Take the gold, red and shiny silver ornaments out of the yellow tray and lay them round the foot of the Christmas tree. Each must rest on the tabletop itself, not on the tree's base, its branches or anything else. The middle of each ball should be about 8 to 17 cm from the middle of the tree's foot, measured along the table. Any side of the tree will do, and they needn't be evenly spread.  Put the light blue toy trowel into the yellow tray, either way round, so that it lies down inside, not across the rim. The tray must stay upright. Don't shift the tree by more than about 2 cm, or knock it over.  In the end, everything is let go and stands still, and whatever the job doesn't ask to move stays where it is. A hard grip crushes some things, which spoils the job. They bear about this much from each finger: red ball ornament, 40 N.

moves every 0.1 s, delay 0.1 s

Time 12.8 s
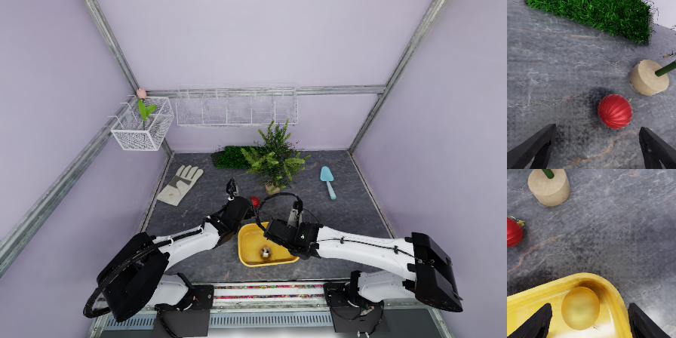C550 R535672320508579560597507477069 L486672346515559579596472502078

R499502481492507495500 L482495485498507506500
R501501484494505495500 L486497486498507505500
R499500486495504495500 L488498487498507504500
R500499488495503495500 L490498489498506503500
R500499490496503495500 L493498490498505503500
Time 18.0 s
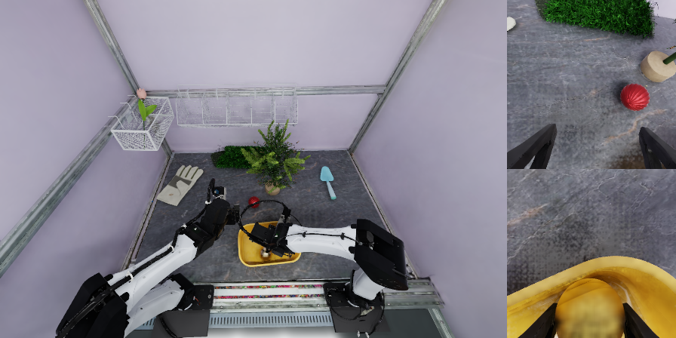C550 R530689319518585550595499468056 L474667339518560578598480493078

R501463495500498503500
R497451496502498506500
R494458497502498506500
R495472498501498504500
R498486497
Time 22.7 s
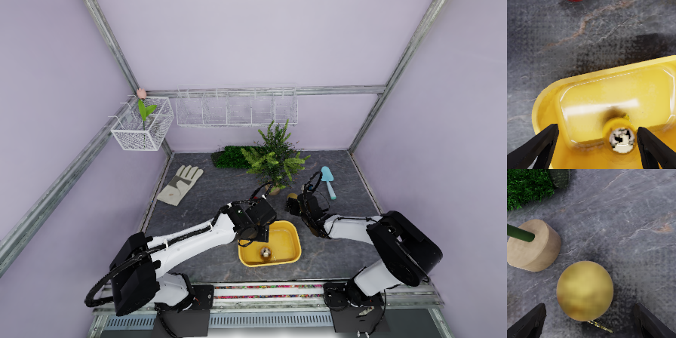C550 R550685356484563576595530495080 L504672310516597520598486488074

R507483477 L509506470482499506500
R508494482 L502504478487499505500
R508498485498502499500 L501503481489499505500
R507499486498502499500 L501502482490499505500
R505495486 L503502484491500505500
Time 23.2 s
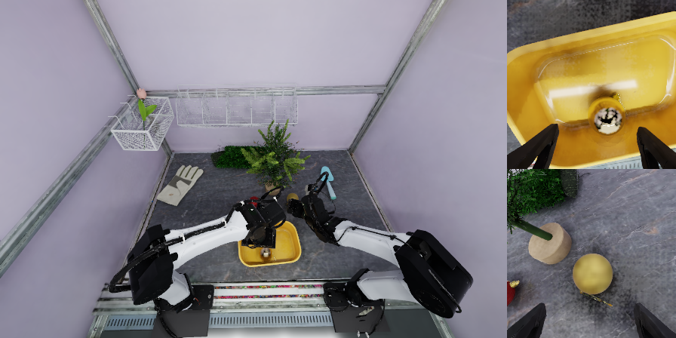C550 R551679351484562577595530496080 L508673305514599506598487488074

R504493488 L502502484492500505500
R504494490 L500502486492500505500
R505497491 L500501486493499505500
R505497491 L500502487493499505500
R505496491 L500502487493499505500
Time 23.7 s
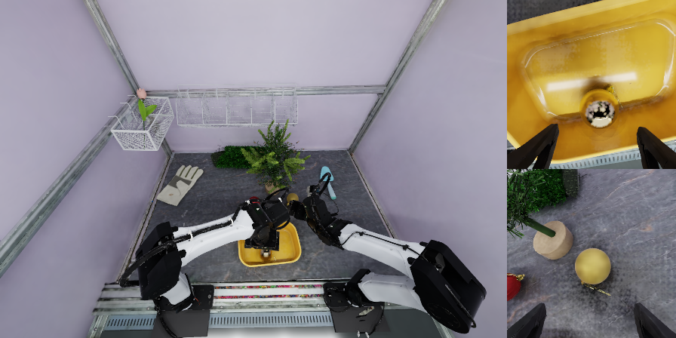C550 R551675347484563576595530496080 L510674302514599500598487488074

R504497493 L498501489494499505500
R504499495 L497501491495499505500
R503502496 L496500491496499505500
R502502497 L495500492497499505500
R502501498 L495500493497499504500
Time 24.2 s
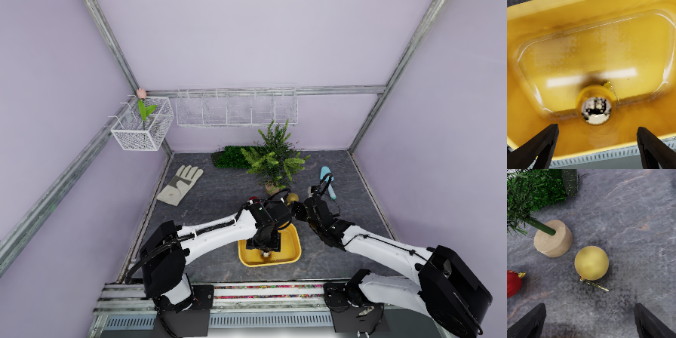C550 R552674346484563576595530495080 L511674301513599497598487488074

R502500498 L495500493497499504500
R502500498 L496500495497499504500
L497500496498499503500
L498501498
L498500498
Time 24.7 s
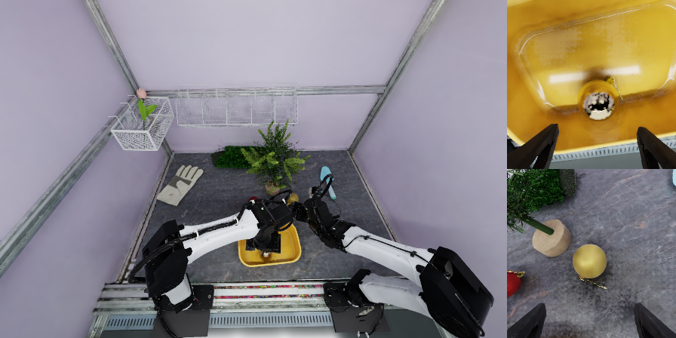C550 R552675345485563576595530494080 L510674299509599494599490489074

hold
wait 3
L502510499
L505520498
L505527498
L504531499
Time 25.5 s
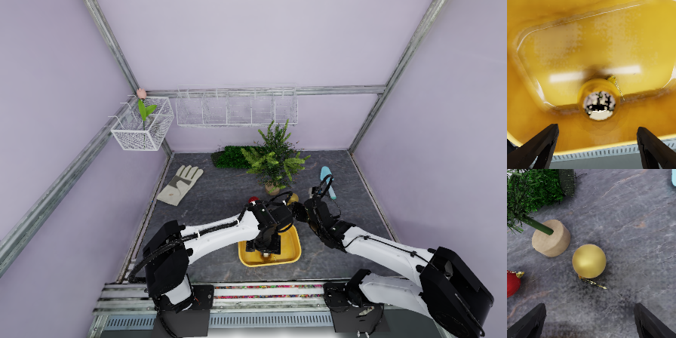C550 R553675345485563576595530494080 L511678298509599493599491489074

L505527501
L506523502
L506519502
L505518501
L503516501501500499495
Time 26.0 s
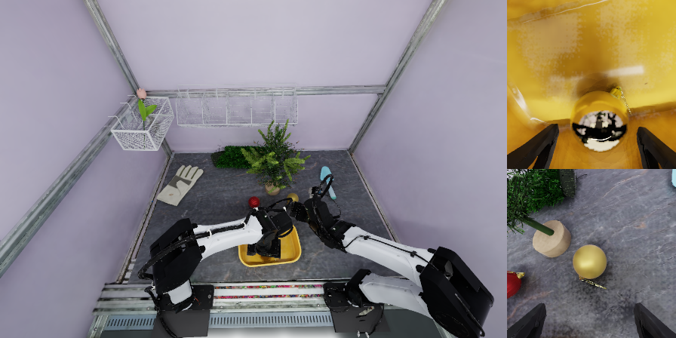C550 R552675345485563577595530494080 L511685298509599493599491489074

L503515501501500499495
L502513501501500500493
L501511501501500500494
L500508501501500500493
L499507500501500500493
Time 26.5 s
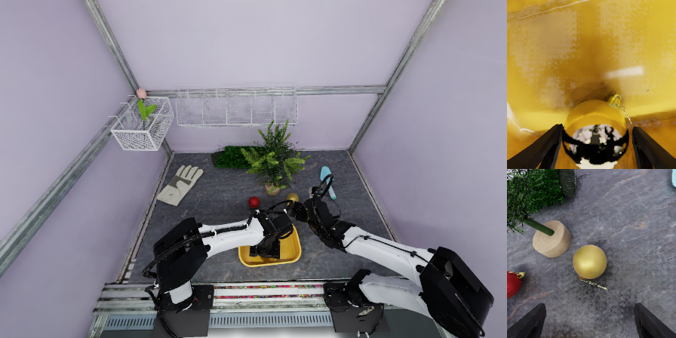C550 R552674345485563577595530494080 L512688298509599494599490489064

L499506500501500500493
L498506500501500500493
L498505501501500500493
L498504501501500501493
L498504501500500501495
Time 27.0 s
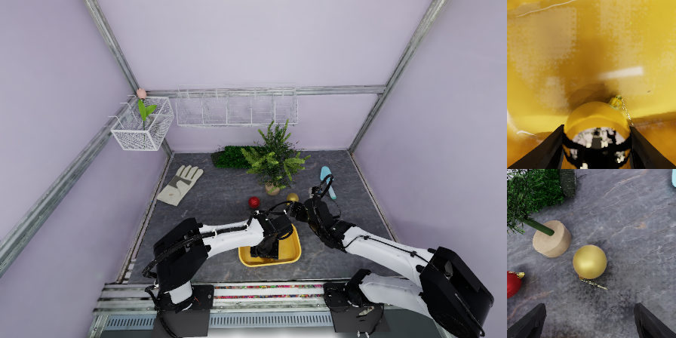C550 R552674345485563577595530494080 L513689298510599494599490489055

L497504501500500501495
L497498501500500501506
L497492501
L496484503501500500500
L496475505502501499500
L492464510505501497500
L492453517508501494500
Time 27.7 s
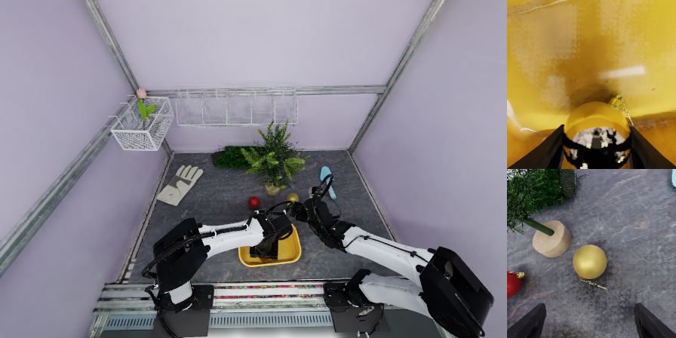C550 R552674345485563577595530494080 L511688297508599493599491489055

L494459516508501494500
L497471512506501496500
L499484506503502499500
L499490504
L500490505
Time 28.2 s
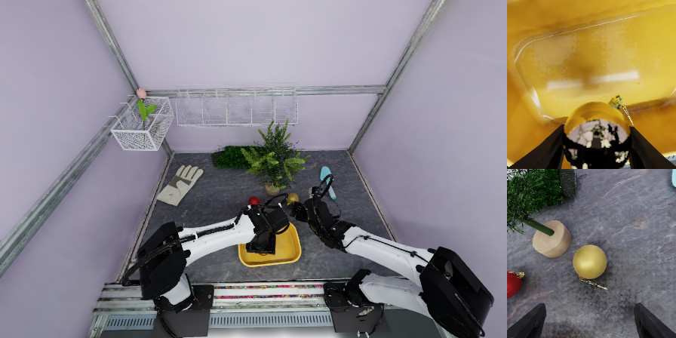C550 R552674345485563577595530494080 L509679300513599499599487489055

L502489505
L502490505
L501493503
L499496501
L499498500
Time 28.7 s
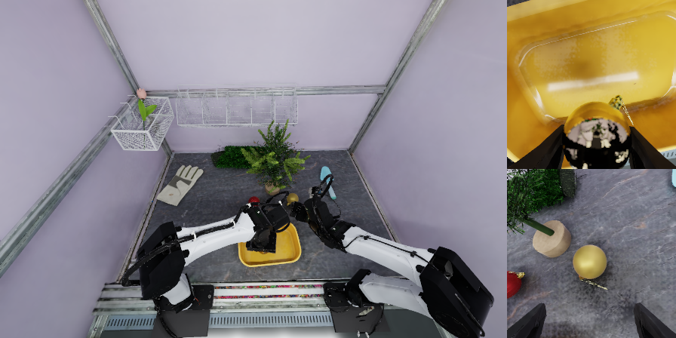C550 R552674345485563577595530494080 L510677301513599500598487487055

L500498500
hold
hold
hold
hold
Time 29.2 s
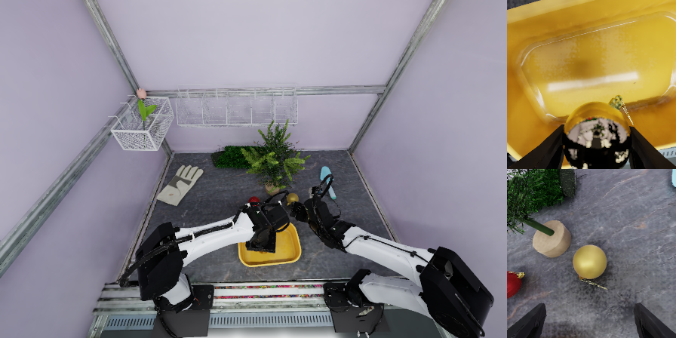C550 R552674345485563577595530494080 L510676301513599500598487487055

hold
L493491510502500498500
R500499501 L486482520505501496500
L486483519505501496500
L484484522508503494500
L482488524510505494500
L480491525511505494500
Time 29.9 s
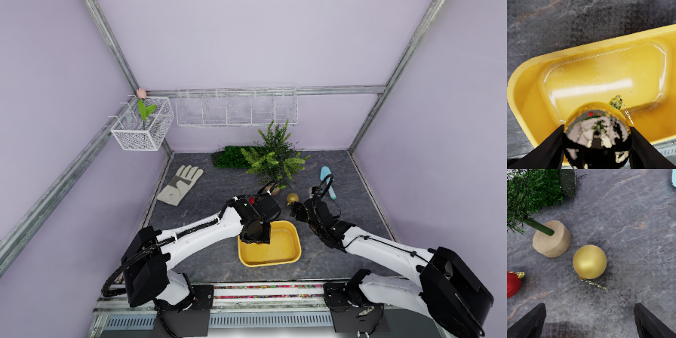C550 R552674345485563577595530494080 L504669309520598508597481487055

L481492531514505492500
L484493535516506490500
L488496531514506491500
L492497535515507490500
L495498538516509489500
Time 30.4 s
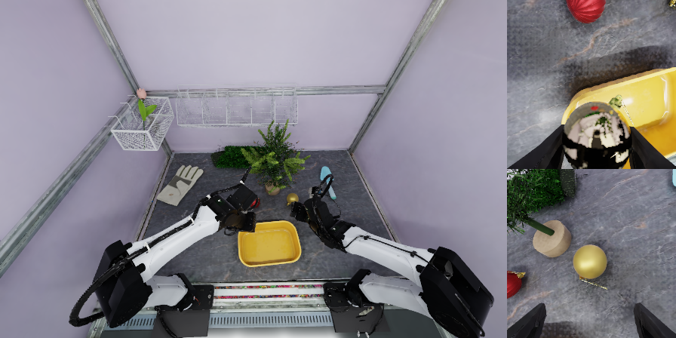C550 R552675345485563576595530494080 L493666320528593523596476483055

L496500536515509490500
L499501539516510489500
L502502541518511488500
L503502542518510488500
L506504545518511489500
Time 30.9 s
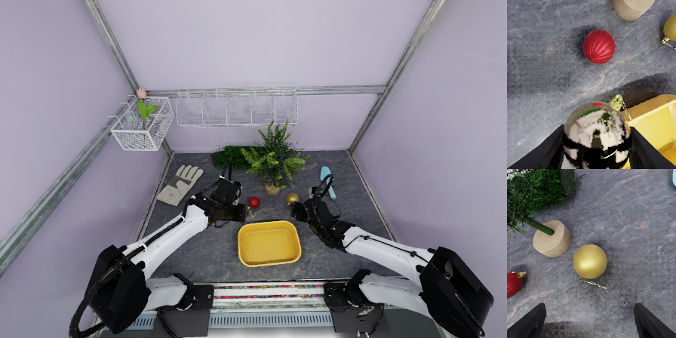C550 R552675345485563576595530494080 L486668335538585537592471474055

L509506548519512489500
L510510549519512490500
L511513548519512491500
L514510549520512491500
L515508551521512490500
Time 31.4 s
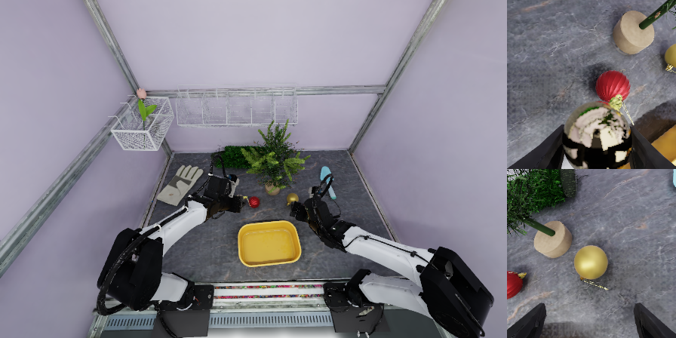C550 R552674345485562577595531494080 L484674351547574548587469462055

L516508550522512491500
L516508550523512491500
L518505548523512491500
L519503548524513491500
L521501550524513492500
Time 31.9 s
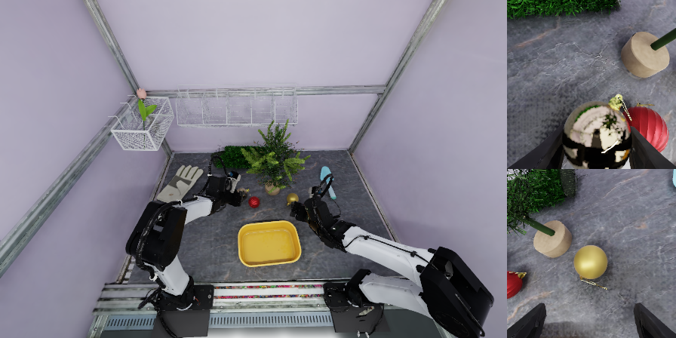C550 R552674345485563576595531494080 L485684367556563554581472449055

L521499544523513492500
L520500535521512493500
R510502506499499498495 L517500524517511494500
R520503513498499497495 L516500518515510495500
R531505519497498494493 L514499514512508496500
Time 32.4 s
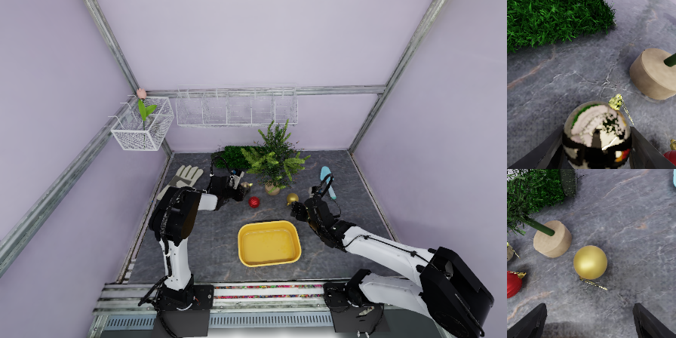C550 R554674346485563576595530494077 L489689378563552558576477439055

R533507521496496493493 L512498510510507496500
R521508513496494493493 L510497507508506496500
R520510513495493493493 L509498505507505497500
R523510515495493493493 L508499505506505497500
R520509513495495494493 L507499504505505497500
